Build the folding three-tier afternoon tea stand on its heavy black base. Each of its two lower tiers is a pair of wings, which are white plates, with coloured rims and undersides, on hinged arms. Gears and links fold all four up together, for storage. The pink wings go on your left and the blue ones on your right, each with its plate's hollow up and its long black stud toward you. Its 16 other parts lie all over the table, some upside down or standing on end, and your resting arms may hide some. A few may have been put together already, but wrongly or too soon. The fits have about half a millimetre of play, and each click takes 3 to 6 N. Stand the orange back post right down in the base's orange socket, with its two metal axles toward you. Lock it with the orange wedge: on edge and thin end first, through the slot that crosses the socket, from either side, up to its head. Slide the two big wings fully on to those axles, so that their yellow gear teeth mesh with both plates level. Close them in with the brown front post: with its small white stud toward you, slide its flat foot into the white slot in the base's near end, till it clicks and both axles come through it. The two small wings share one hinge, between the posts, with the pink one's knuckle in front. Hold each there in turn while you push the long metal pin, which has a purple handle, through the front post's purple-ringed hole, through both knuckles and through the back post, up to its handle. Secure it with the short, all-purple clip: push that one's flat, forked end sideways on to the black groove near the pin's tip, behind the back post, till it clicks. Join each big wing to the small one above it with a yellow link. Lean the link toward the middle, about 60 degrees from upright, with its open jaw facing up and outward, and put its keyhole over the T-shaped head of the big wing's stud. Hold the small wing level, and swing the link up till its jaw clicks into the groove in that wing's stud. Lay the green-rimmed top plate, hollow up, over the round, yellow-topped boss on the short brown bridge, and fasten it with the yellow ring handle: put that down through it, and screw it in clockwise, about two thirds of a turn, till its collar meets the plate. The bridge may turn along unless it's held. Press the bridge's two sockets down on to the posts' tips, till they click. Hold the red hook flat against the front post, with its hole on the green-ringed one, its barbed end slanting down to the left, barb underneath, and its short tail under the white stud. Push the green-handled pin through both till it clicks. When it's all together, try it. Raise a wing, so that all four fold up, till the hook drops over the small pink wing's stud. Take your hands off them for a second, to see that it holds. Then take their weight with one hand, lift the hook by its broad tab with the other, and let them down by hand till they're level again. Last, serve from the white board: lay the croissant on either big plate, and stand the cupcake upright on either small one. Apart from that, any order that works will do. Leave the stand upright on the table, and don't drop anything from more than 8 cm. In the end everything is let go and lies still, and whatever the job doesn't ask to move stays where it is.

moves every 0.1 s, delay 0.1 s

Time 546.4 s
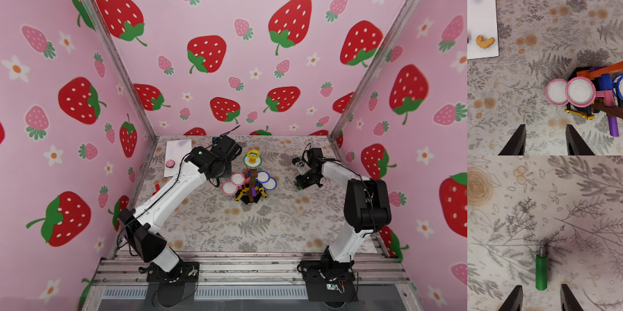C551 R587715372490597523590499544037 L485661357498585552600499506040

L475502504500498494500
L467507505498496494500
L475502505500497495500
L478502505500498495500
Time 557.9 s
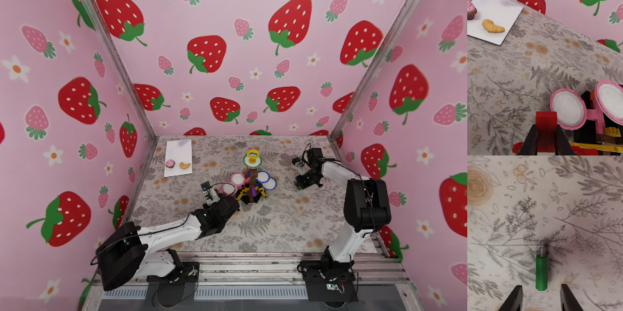C551 R587715372490597522590499544037 L485693348492547588591468526017

L541453500529493491490
L527460500522494491490
L527460499522494492490
L529459498522494493490
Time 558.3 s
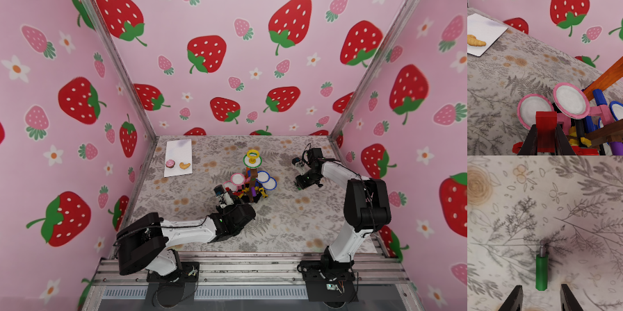C551 R587715372490597522590499544037 L497687347491530595590463521017

L536461496522495494490
L530465494518497493490
L523464497517496492490
L518464499515496492490
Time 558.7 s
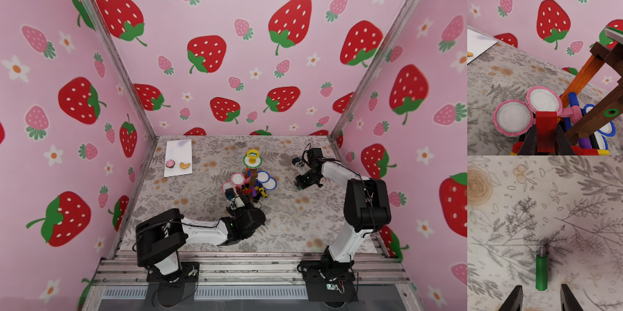C551 R587715372490597522590499544037 L507684347490515598591461515017

L518466500514497492490
L516468499512498493490
L511470497510498492490
L505473499507498492490
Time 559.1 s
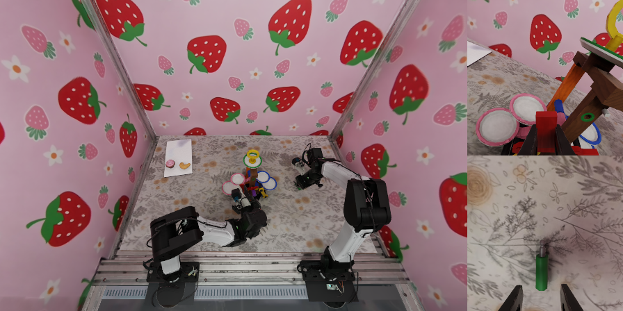C551 R587715372490597522590499544037 L513680349488505599591460513017

L501476501505499492490
L500479503504499493490
L500482504504500494490
L499483507503500494490
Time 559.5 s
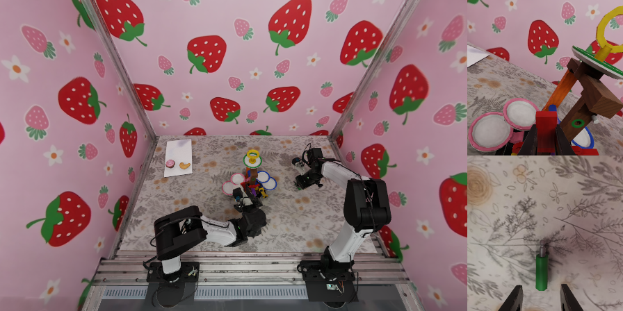C551 R587715372490597522590499544037 L513678349487503599590458513017

L500485506503500495490
L502486503503501495490
L504487500503502495490
L504487499503502495490
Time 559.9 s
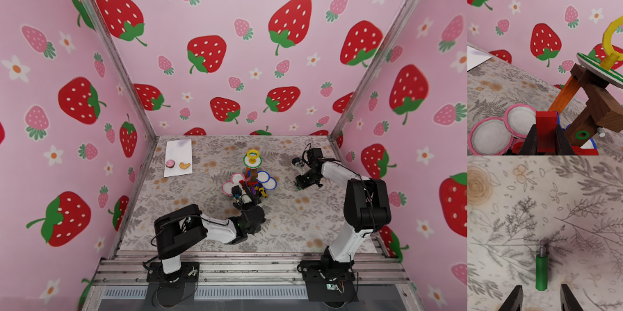C551 R587715372490597522590499544037 L512677351485502599589457514017

L503486499503502495490
L503486499502502495490
L503488499502502496490
L502489499502501496490
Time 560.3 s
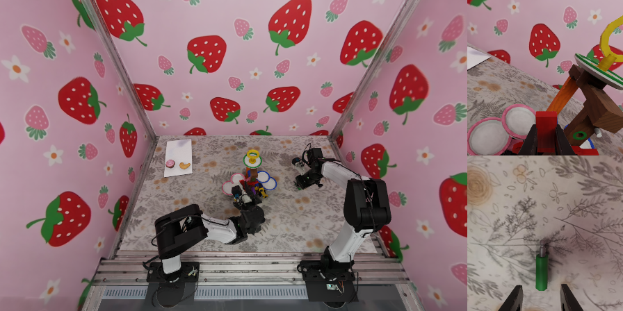C551 R587715372490597522590499544037 L513677351486502599589456513017

L501490499502501497490
L500492499501501497490
L500494499
L500497499
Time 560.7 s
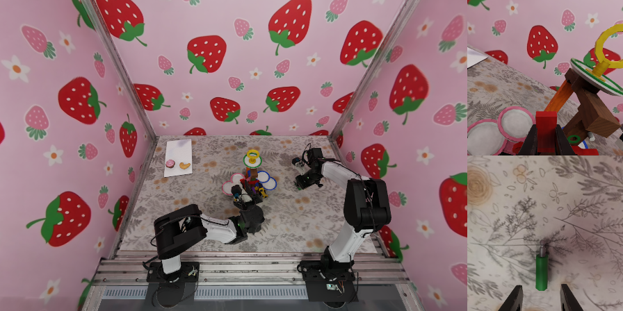C551 R587715372490597522590499544037 L513674351487500599588453512017

hold
L500504500
L500504500
L500503500
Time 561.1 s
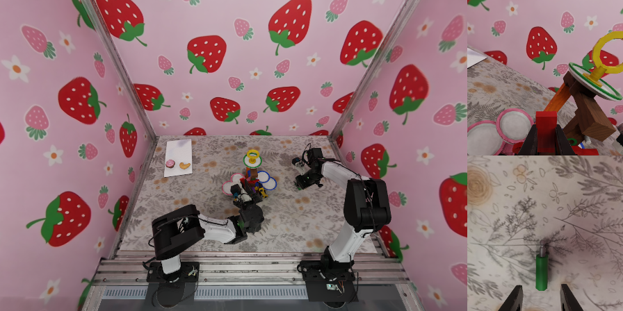C551 R587715372490597522590499544037 L513673351487500599587453512017

L500503500
L500502500
hold
hold
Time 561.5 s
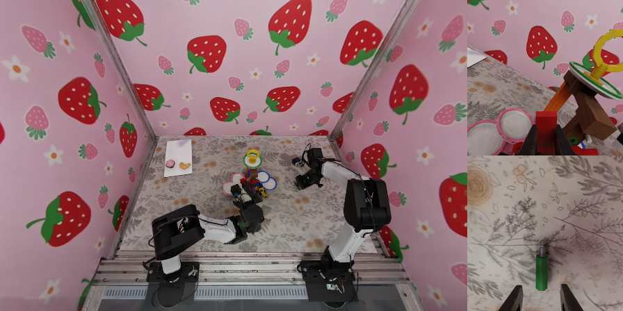C551 R587715372490597522590499544037 L513674351487501599587453512017

R502495495493500496500 L501501499
R503491490486500493500 L502501498
R503490490480500490500 L502501499
R504493486477501489500 L502501499
R504502484473501487500 L502501499
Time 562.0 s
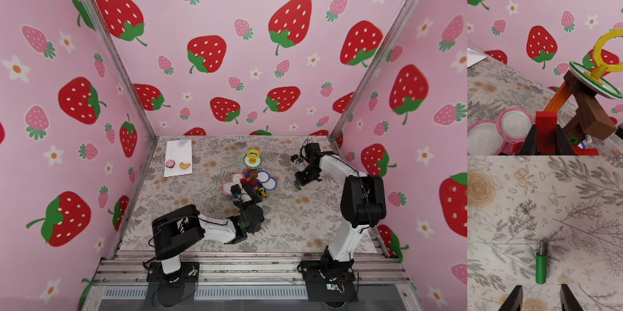C551 R586712374494599514589499545037 L513674351487501599587453512017

R505507483472502487500 L502501499
R505509486475502488500 L501501499
R505508486480501490500 L501502499
R506505486483501491500 L501502499
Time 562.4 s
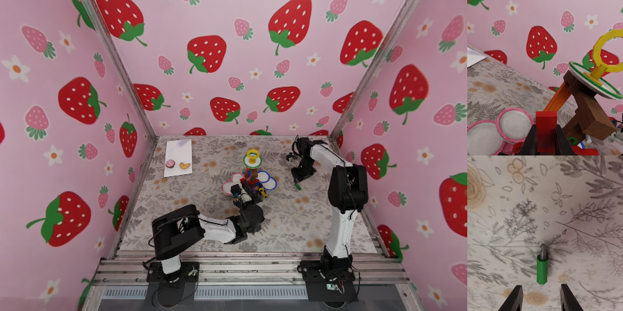C551 R585714375502600493589501545037 L513674351487501599587453512017

R505503489485501492500 L501502499
R504504493486501492500 L501502500
R503504492489501494500
R504502489491500495500
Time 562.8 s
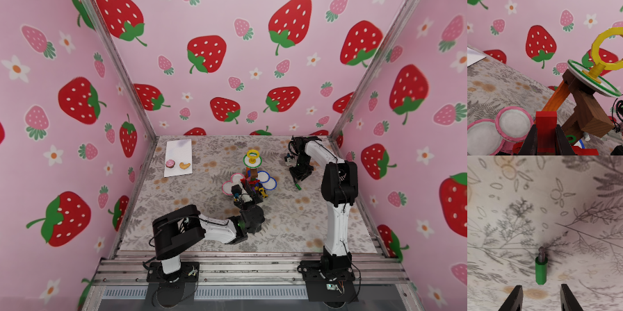C551 R585715376507598483590501544037 L514674351487501599588453511017

R505500487493500496500
R504499490495500496500
R504500492496500497500
R503500493496500497500
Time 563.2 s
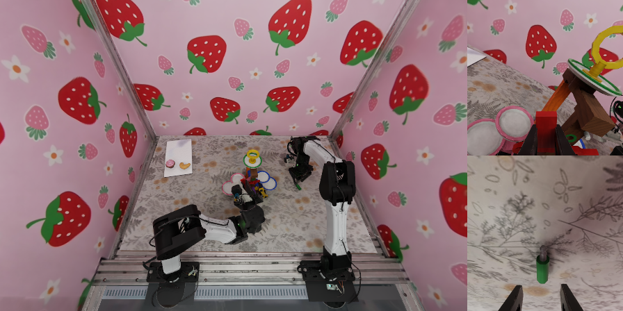C551 R585716374509597479590502544037 L514674351487501599588453511017

R503500495497500497500
R502500496498500498500
R501501498
hold
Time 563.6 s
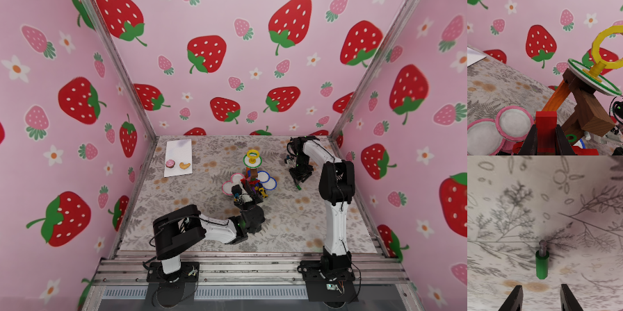C551 R586715373511597476590501544037 L514674351487501599588453511017

hold
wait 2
R502496495507500503500
R503492491512500506500 L499500500
R503489492513500507500
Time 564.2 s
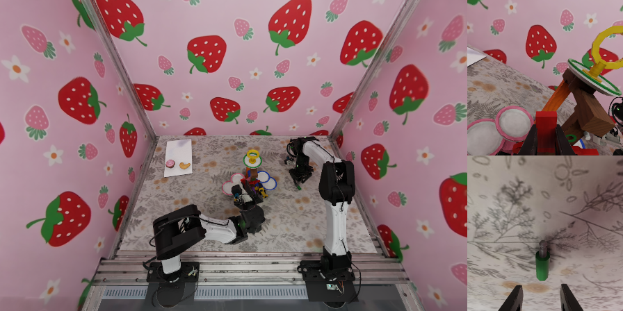C551 R586717371511596475590501544037 L514674351487501599588453511017

R501479505522500509500
R500480512527500511500
R499488510528499513500
R497493517529499514500
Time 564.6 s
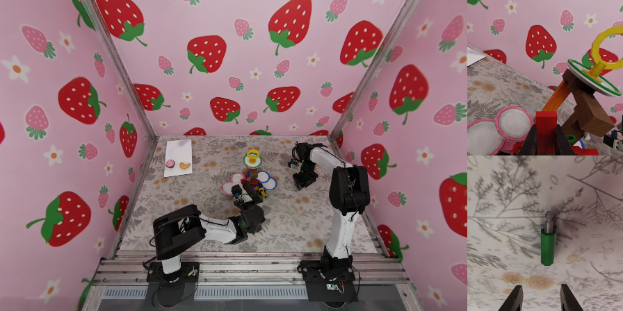C551 R588715365506599487590500543037 L514674351487501599587453511017

R495496524528499513500
R494497528525498511500
R493496529523498509500
R493494527522498509500
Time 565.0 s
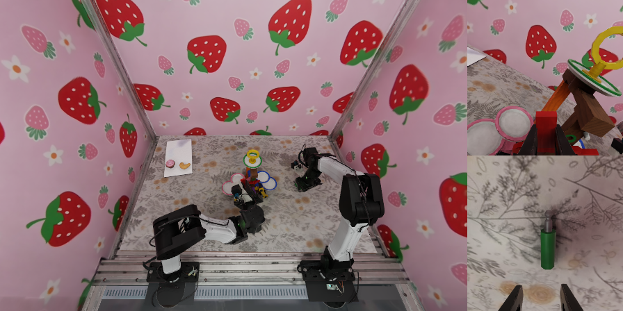C551 R588717366498600504591501542037 L514674351487501599587453511017

R495491523519498508500
R496488520515498506500
R497486518513498505500
R497486514511498504500
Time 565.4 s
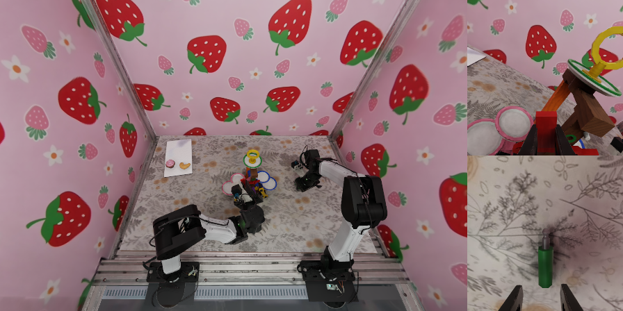C551 R587719369493599513590500543037 L514674351487501599587453511017

R498487511509499503500
R498487510508499503500
R499488509507499502500
R499493506505499502500
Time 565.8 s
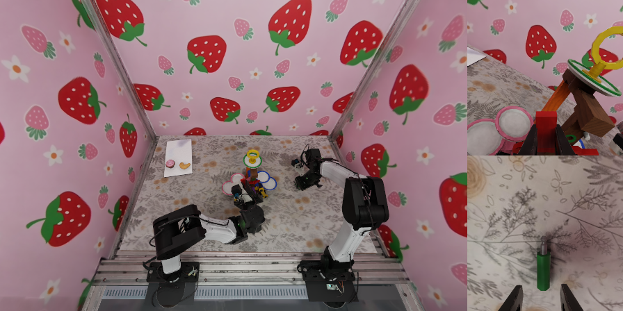C551 R587717371491598519590500543037 L514674351487501599587453511017

R499498502
hold
hold
hold
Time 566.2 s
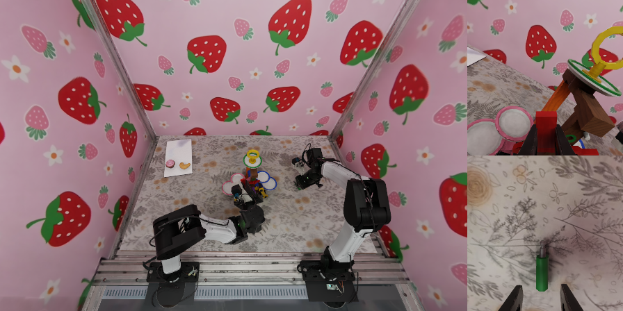C551 R586716372490597522590500544037 L514674351487501599587453511017

hold
R499506501
R498511502
R498512502
R498515502
R498516502
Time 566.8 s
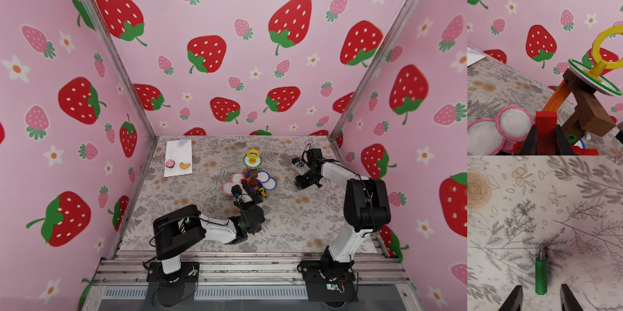C551 R586716373489597524590499544037 L513674351487501599588453511017

R498519502
R498520501497500500500
R498520501497500500500
R498519500497500500500
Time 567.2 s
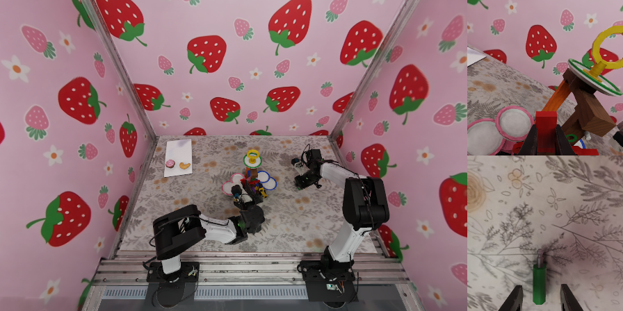C551 R586718374489596525590499544037 L513674351487501599588453511017

R498516499497500500500
R498513499497500500500
R498511498497500500500
R498511498497501500500
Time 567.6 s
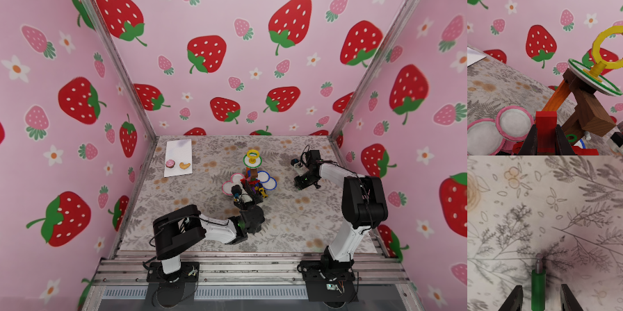C551 R586720374489596525590499544037 L513674351487501599588453511017

R498511498497500500500
R498511498497500500500
R498510497497500500500
R498506498
R499501499
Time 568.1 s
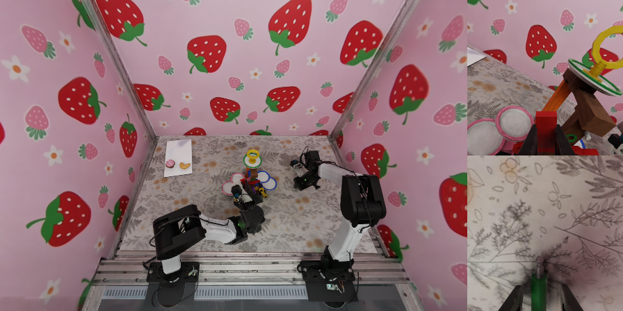C551 R586723374489597522590500544037 L513674351487501599588453511017

R499500500
hold
hold
R500500500500501500463
R500500500500501500463
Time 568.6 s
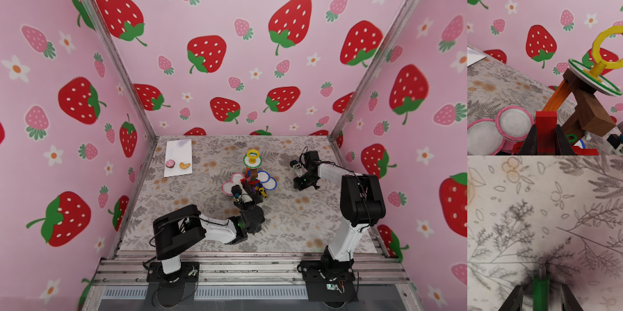C551 R586723374489597522590500544026 L513674351487501599588453511017

R500500500500500500485
R500500500500500499489
R501500500500500499489
R501500500500500499489
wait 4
R501488499 L499499503501499501490
R499477499 L498499506
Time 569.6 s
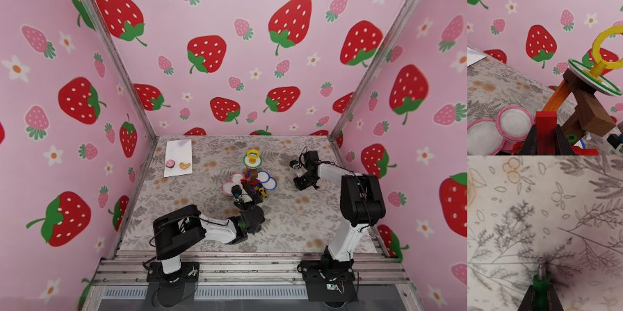C551 R585723374490597522590500544013 L513674351487501599587453511017

R490469492498501507490 L498500508
R481461488497503515490 L498502509
R470457483496503522490 L500503509
R463456480495504526490 L502504508500501503490
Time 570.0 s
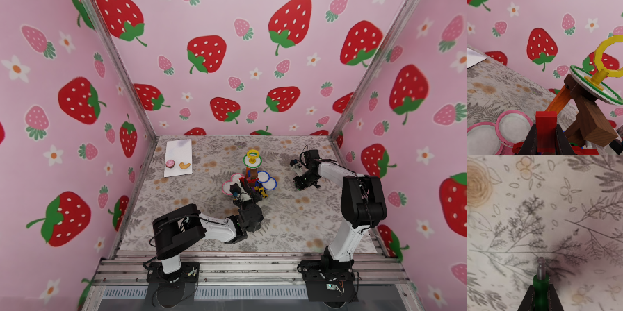C551 R583719371485597518590506542013 L512673352486500599586451512017

R470465485497503521490 L502504507500501503490
R469466484496503522490 L502504506
R465464482496503525490 L502504506
R460461479495503528490 L502504506
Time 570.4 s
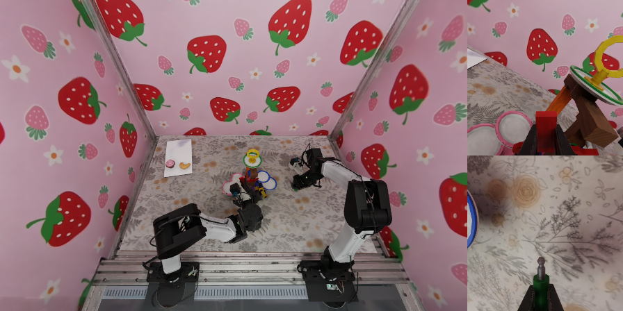C551 R576712366467594514589526538013 L512673353486499599587451512017

R457458477495503530490 L502504506
R456461475493503531490 L501504506
R456463474492503531490 L500504505
R456464475492504532490 L499503504
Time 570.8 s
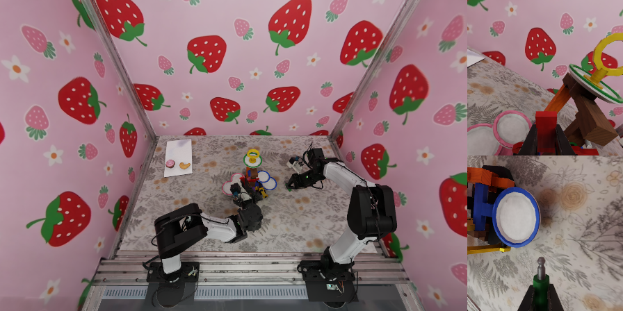C551 R565703361446583511582548532013 L512674354486499599587452511017

R456462477493504532490 L503500499
R456461481494504532490 L502500498
R457460485495504532490 L502500498
R458460487496504533490 L502500498
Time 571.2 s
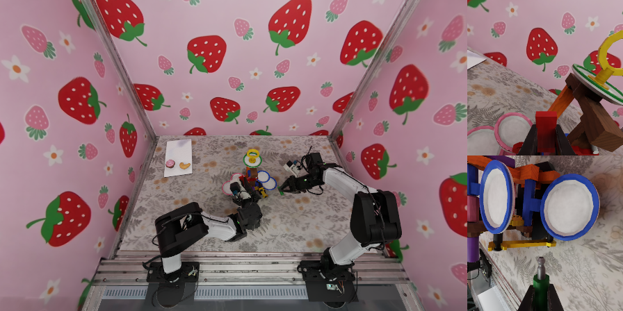C551 R554698354427568507568571521013 L512674354486499599587453512017

R459460488496504533490 L502500498
R460459490497503533490 L502500499
R460457493498503533490 L502499499
R463457495499503531490 L502499499
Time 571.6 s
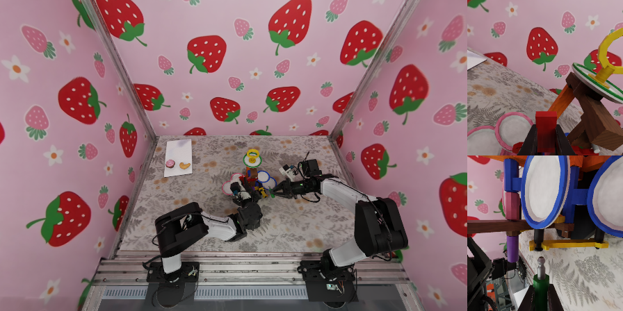C551 R543693349412547507548587509013 L512674354486499599588454512017

R467457497501503530490 L501499499
R477459502504501523490
R482459504506501520490
R483460504507501518490
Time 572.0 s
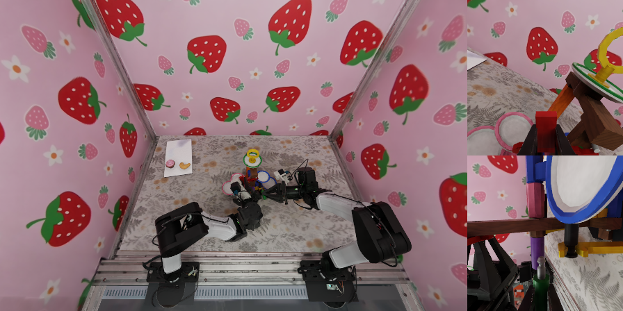C551 R534689346404528509528596500013 L512674354486500599588454512017

R487469500506500514490
R489475498505499512490
R491477500505500511490
R492481499504500509490
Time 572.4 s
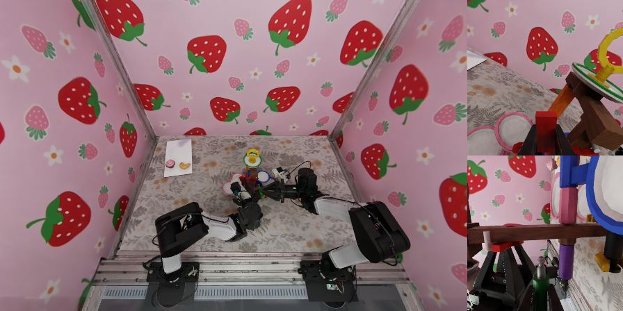C551 R530684347402517511517599500013 L512674354486500599588454512017

R494484498504499507490
R496484501506500506490
R497486501506500505490
R497489500505500504490
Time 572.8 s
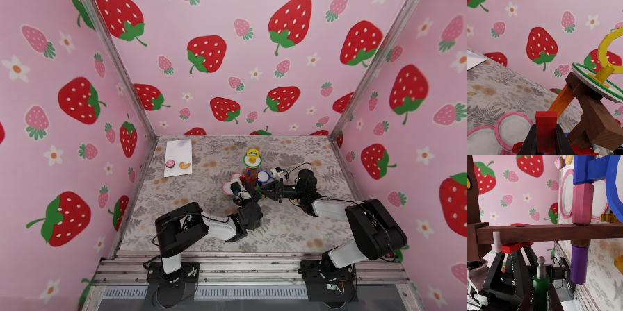C551 R528682346401511511511599499013 L512674354486500599588454512017

R497490500505500504490
R498491500505501503490
R498492500505501503490
R499491500505501503490
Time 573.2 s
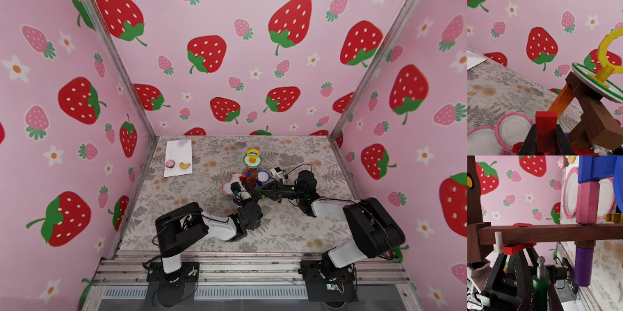C551 R528681346401510511509600499013 L512674354486500599588454512017

R499491500505501503490
R499491500505501503490
R498491500505500503490
R498492500505500502490
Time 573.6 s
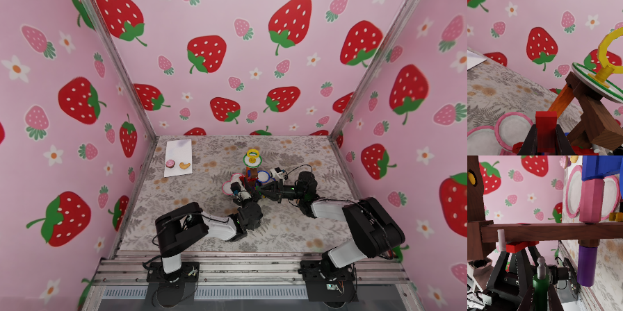C551 R527681346401508511508600500013 L512674354486499599588454512017

R498494501503500502490
R498496500
R499497500
R499497500
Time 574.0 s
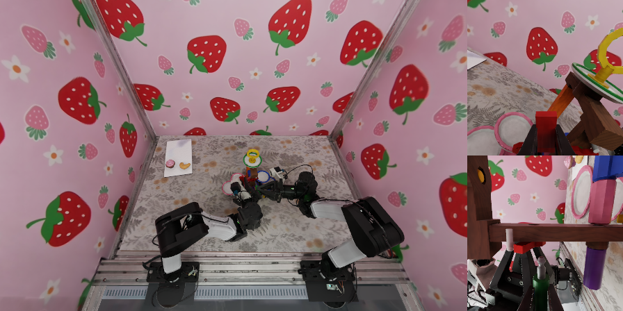C551 R527679345401506511506600501013 L512674354486499599588454512017

R499497500501501502490
R498497500
R498498500
R499498500
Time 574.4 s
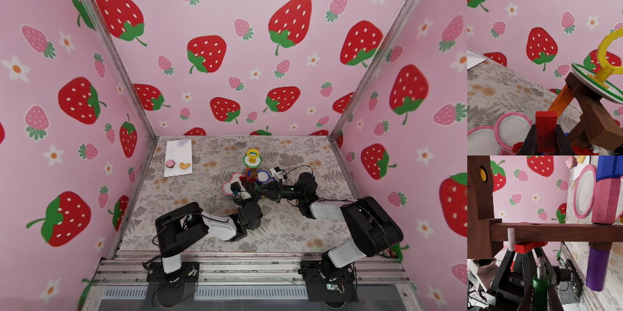C551 R526679345401505511505600502013 L512674354486499599588454512017

R500498501
R500499500500500501490
R499499500
hold
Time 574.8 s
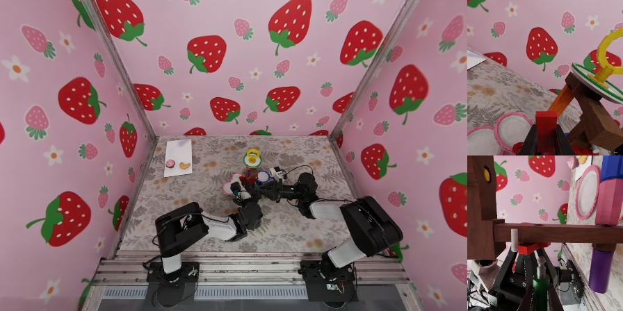C551 R526679345401504511504600502013 L512674354486499599588454512017

R499499500500500501490
R499499500
hold
R498499499500500501490
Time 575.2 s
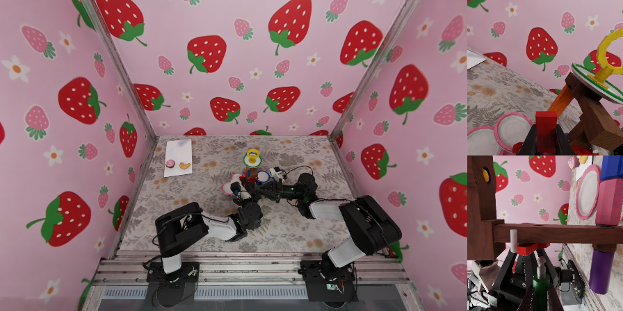C551 R526679345401503511503600502013 L512674354486499599588454512017

R498498499
R498498499500500502490
R497497499
R497497499501500503490
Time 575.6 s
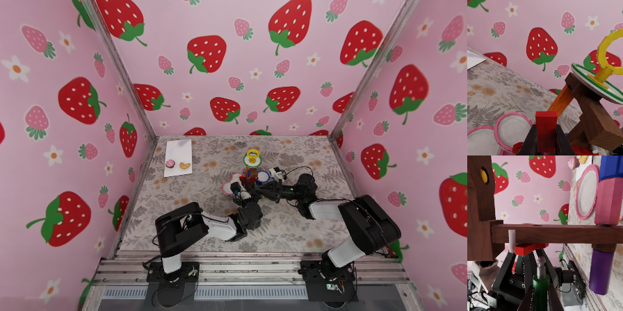C551 R526679345401503512503600501013 L512674354486499599588453512017

R497496498
R497495498
R498494499
R498495499
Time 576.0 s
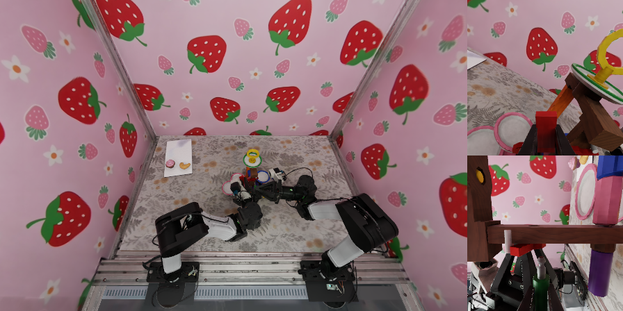C551 R525679345401502513502600500013 L512674354486499599588453512017

R498495499
R498495499
R498495499
R498495499
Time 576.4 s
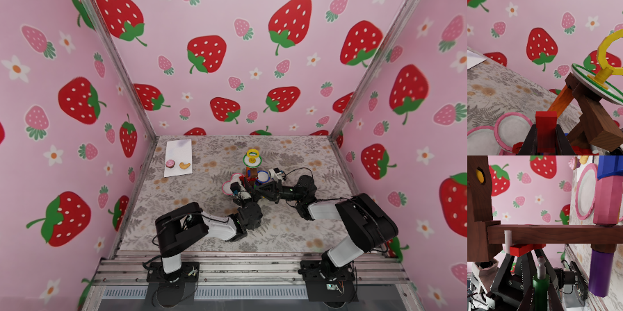C551 R525679345401501513501600500013 L512674354486499599587453512017

R498495499
R498495499
R499496499
R499496499
R499496499
R499496500
R499496500
R499496500
R499497500
R499497500
R499497500
R499497500
R500497500
R500497500
R500498500
R500497500
R500498500
R500498500
R500498500
R500498500
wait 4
L502501501
